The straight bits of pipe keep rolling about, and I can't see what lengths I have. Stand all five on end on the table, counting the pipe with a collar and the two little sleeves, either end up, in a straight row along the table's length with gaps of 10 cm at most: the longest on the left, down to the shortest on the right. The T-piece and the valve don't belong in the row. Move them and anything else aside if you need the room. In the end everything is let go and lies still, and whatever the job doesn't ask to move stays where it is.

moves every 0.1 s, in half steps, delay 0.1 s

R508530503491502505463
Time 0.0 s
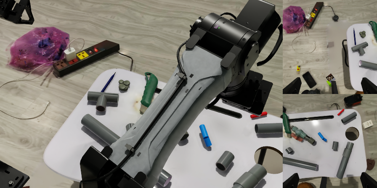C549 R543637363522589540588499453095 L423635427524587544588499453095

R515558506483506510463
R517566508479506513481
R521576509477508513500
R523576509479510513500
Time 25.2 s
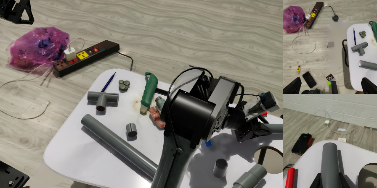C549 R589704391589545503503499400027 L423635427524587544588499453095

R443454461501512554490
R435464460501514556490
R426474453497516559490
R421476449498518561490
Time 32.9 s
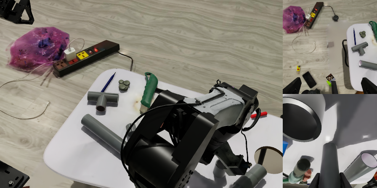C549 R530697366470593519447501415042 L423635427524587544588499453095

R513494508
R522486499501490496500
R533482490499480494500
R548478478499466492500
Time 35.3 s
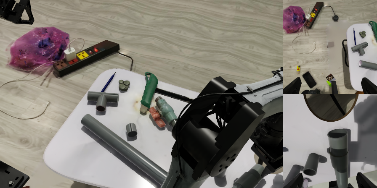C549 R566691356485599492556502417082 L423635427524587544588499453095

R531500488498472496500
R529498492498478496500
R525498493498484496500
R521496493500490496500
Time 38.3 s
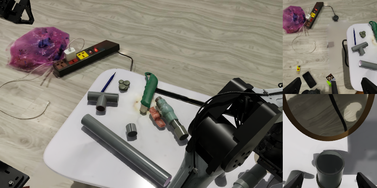C549 R571704354484597485567500426082 L423635427524587544588499453095

R493528495
R493524495
R494518497
R496512497
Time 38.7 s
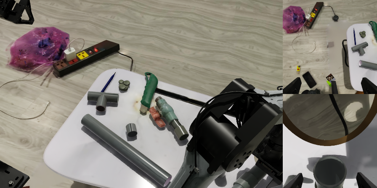C549 R571706354483597485567500426082 L423635427524587544588499453095

R494510497
R493510495
R493510495
R493510495
R493510495
R493510495
R494508497
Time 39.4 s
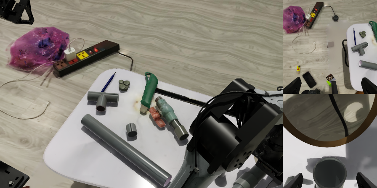C549 R571707354483597485567500426082 L423635427524587544588499453095

R496506499
hold
hold
hold
R498502498498500502460
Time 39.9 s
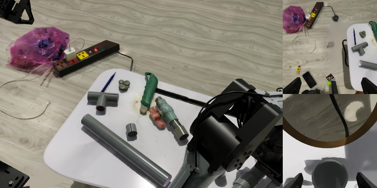C549 R570707354483597484567500426082 L423635427524587544588499453095

R498500500498500502460
R498500500498500500460
R500496500500500500460
R500496500500500500460
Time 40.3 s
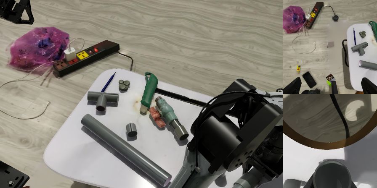C549 R570708353482597484567500426040 L423635427524587544588499453095

R500496500500500500460
R500496500500500500460
R487468496505500493490
R477442493510500487490
R455406498519500477490
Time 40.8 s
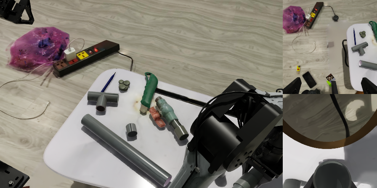C549 R569708353482597484567500426040 L423635427524587544588499453095

R449374508528500468490
R439362530535500461490
R431370543537500461490
R424388556538500463490
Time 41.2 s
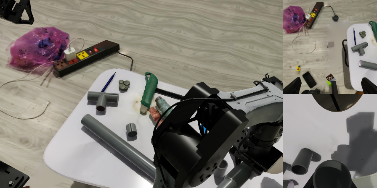C549 R560691352498600494568498427040 L423635427524587544588499453095

R421400562540502465490
R424410566540504465490
R432414567542508463490
R444420567543510460490
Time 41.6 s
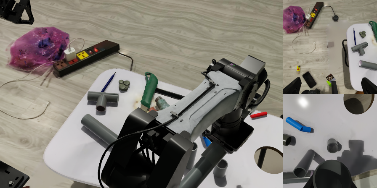C549 R545677361514598512571498429040 L423635427524587544588499453095

R452424566545512460490
R462428565547512458490
R468428564549512458490
R474430564551512455490
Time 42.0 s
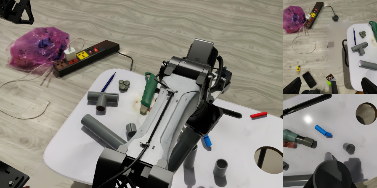C549 R533669369529592527572498431040 L423635427524587544588499453095

R480428563553512455490
R483428559557510457490
R487426556559510456490
R488426550561510458490
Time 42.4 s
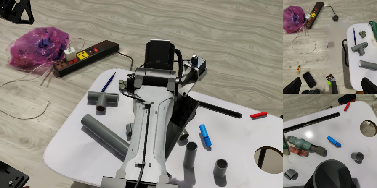C549 R525666376545579542573495432040 L423635427524587544588499453095

R488424548563508458490
R489426538565508460490
R488426530567506459490
R486430516568504461490
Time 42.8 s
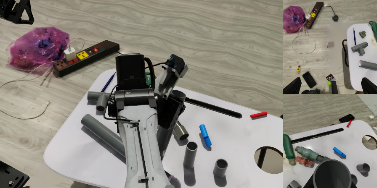C549 R520664380556561556574492434040 L423635427524587544588499453095

R485434506566504464490
R492432503557506475490
R496434500548508484490
R500438498541508491490
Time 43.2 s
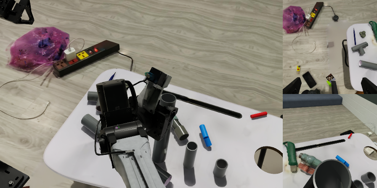C549 R517665380562540567576491435040 L423635427524587544588499453095

R495450493534506496490
R497460490528506497490
R495462493526504499490
R497468492526504499490
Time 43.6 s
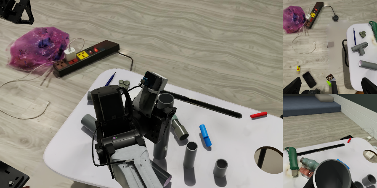C549 R515664378564533570575493435040 L423635427524587544588499453095

R495468491524504501490
R495466493524504501490
R498462496522504501490
R502464498523506503490
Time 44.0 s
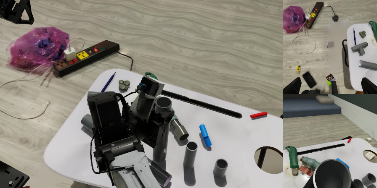C549 R514665377564530571576493435040 L423635427524587544588499453095

R502462500521506503490
R500462502521504503490
R500464502521504505490
R500464502521504505490
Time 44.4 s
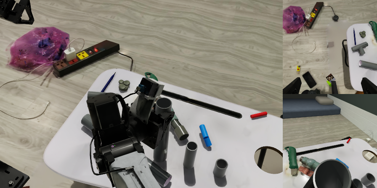C549 R514665377564529571575492435040 L423635427524587544588499453095

R500464502521504505490
R500464502521504505490
R500464502521504505490
R500464502521504505490
R500468502519504504490
R500476502514502502490
R500486502508502501490
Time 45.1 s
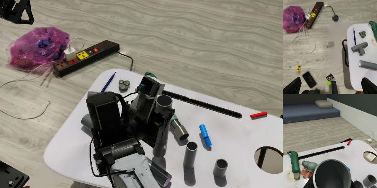C549 R514662377565526572574498433040 L423635427524587544588499453095

R500492502
hold
hold
hold
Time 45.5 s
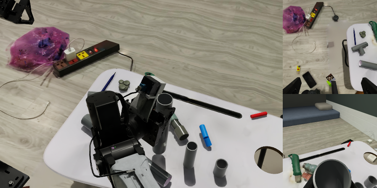C549 R515661377566524572574500432040 L423635427524587544588499453095

R498510500
R498520500
R498528500
R500522502
R498516502
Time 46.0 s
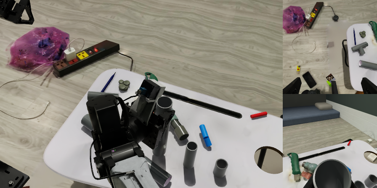C549 R515663376566524572574499433040 L423635427524587544588499453095

R498514502
R498518502
R500516502
R500514502
